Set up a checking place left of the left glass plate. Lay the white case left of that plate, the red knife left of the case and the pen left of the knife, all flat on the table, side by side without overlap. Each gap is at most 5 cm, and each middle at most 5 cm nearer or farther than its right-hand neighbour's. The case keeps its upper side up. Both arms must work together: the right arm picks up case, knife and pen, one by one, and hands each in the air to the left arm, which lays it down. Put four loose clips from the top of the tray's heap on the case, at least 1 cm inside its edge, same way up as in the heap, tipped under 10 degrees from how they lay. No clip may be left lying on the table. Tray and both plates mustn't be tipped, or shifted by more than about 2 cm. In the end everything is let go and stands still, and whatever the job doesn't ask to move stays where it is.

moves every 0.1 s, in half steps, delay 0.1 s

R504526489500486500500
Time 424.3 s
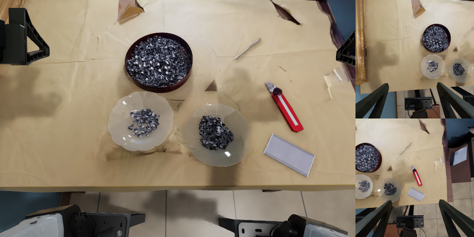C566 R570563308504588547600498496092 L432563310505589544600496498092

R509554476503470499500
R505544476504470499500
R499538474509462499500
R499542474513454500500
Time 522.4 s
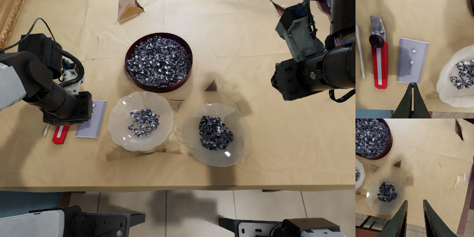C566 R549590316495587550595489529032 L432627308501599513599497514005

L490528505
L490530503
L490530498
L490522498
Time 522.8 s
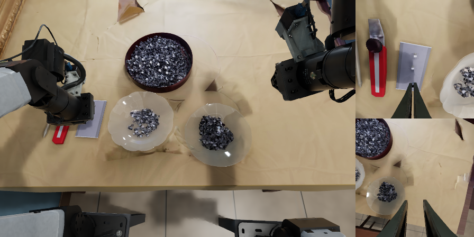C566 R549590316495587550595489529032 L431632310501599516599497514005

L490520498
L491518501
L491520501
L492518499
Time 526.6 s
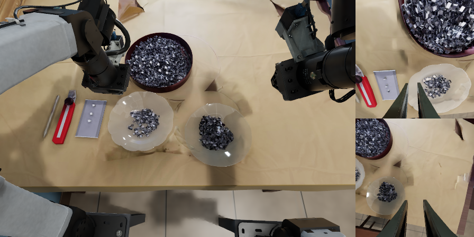C566 R549590316495587550595489529032 L455623328504599512599498490018

L579482563504518499500
L579482563504518499500
L578484561504518499500
L570482553505516498500
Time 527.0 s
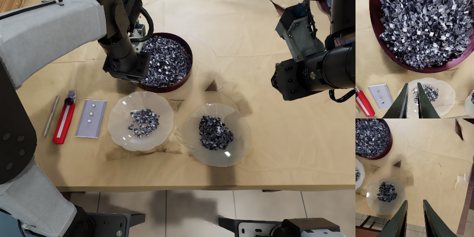C566 R549590316495587550595489529032 L466623338505599512598498481018

L557484542505514498500
L547492534504514499500
L540500530504516499500
L538504525503516499500
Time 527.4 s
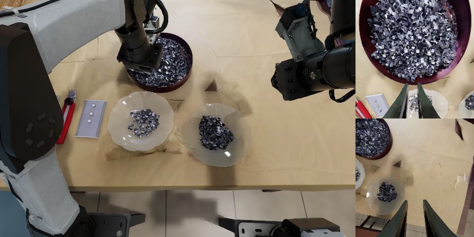C566 R549590316495587550595489529032 L473623345505599513597498477018

L532502522503516499500
L532498522505514498500
L533494521505514498500
L533494521505514498500
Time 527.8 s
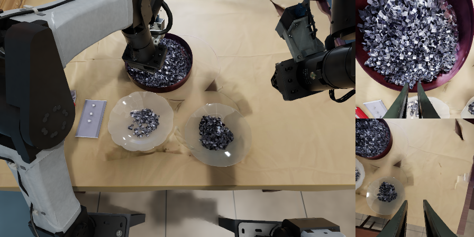C566 R549590316495587550595489529032 L475626347505599511596498473018

L535496521505514498500
L533496521505514498500
L531492515505512498500
L527488514506510496500
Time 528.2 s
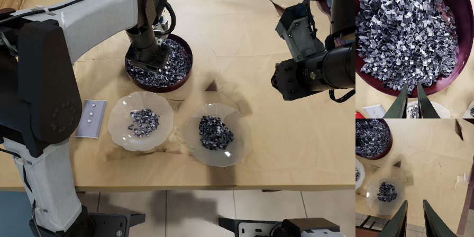C566 R549590316495587550595489529032 L477628348505599511596498470018

L525484513506508496500
L524484511506508496500
L524484511506508496500
L524486511506508496500
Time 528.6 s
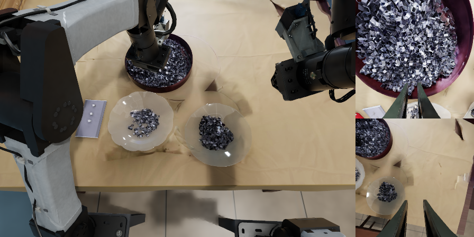C566 R549590316495587550595489529032 L477628349505599512595499470018

L520488509503508497500
L513494505
L506498500
L502502494
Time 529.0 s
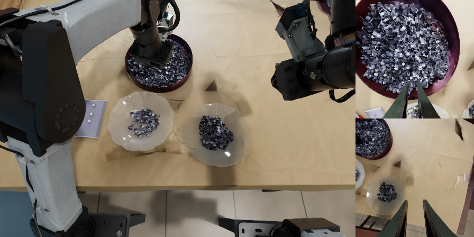C566 R549590316495587550595489529032 L479626351507599515594499467018

L502502494
hold
hold
hold
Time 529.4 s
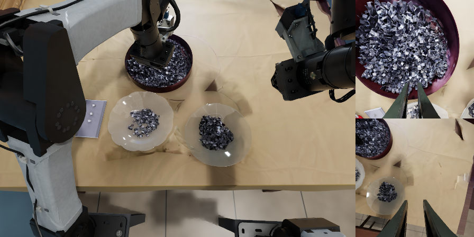C566 R549590316495587550595489529032 L480626350507599513594498466018

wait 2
L501508504
L501516504
L502520505
L502516507
L501518504
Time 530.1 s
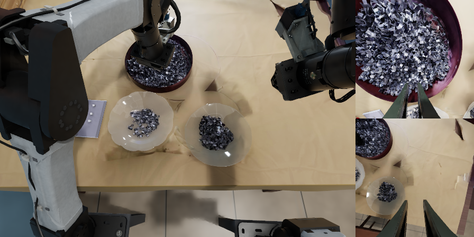C566 R549590316495587550595489529032 L480628351507599513594498466018

L502518507
L502520507
L501520504
L501512503
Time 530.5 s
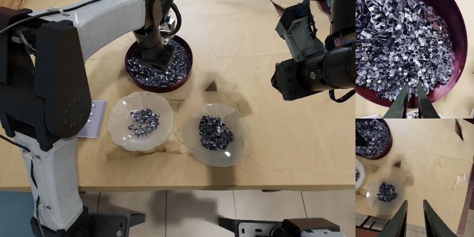C566 R549590316495587550595489529032 L480631352507599513594498466018

L500508500
L500506500
L500506500
L500506500
L500506500
L499506497
